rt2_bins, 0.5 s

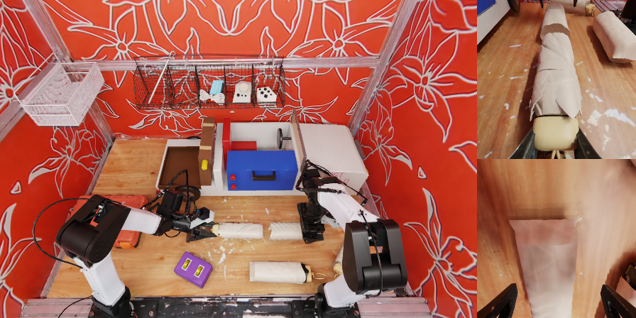R 241 -278 62, -5 3 -100, -100 2 5, 86. L 253 43 34, -3 -89 -45, -100 2 2, 34. Camera -127 -54 874, 65 1 -76, 0 -100 -1

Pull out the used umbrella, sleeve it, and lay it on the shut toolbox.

0 122 129 107 127 133 130 14 128 128 128 128 128 128 255
